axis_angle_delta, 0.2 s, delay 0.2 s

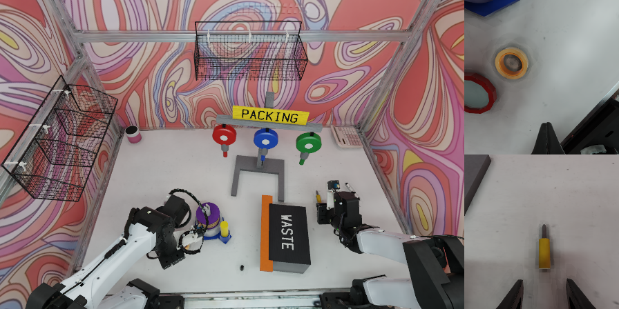R 312 -275 42, 75 0 -66, 0 -100 0, 41. L 134 242 75, 1 0 -100, -87 -50 -1, 0. Camera -114 67 872, 63 -1 -78, -2 -100 0

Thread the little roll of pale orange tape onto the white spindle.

right rotation: 0.16 -0.99 -0.01 0.1; gripper: 4.2
left position: 1.9 -0.8 0.3; rotation: -0.33 -0.06 -0.94 20.1; gripper: 5.6
